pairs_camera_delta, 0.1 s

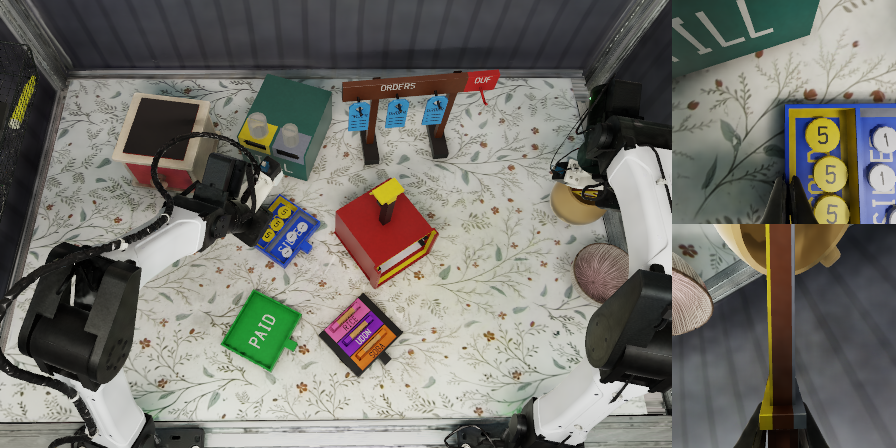R 491 -50 825, 72 24 66, 29 -96 3, 18. L -146 -15 990, 29 -2 96, 81 55 -23, 2. Camera 928, 1 -40 -92

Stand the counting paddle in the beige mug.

R: position x=-15 y=-5 z=+26 rotation rx=-0.8 ry=+9.3 rz=-6.0 grip=-18 | L: position x=-9 y=-3 z=-3 rotation rx=-0.4 ry=+1.6 rz=+1.4 grip=-2
